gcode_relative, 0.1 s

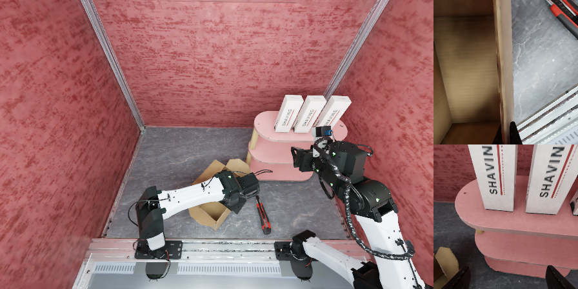R 253 -247 411, 91 10 -41, 11 -99 -1, 70. L 152 -11 148, 13 -11 -99, -63 -78 0, 5. Camera -128 61 899, 63 0 -78, 1 -100 1

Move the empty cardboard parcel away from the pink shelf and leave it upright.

T1 G91 G1 X0.0 Y0.0 Z0.0 A0.0 B0.0 C0.0 S71.3
T2 G91 G1 X0.2 Y1.1 Z1.4 A0.5 B0.0 C0.0 S0.0
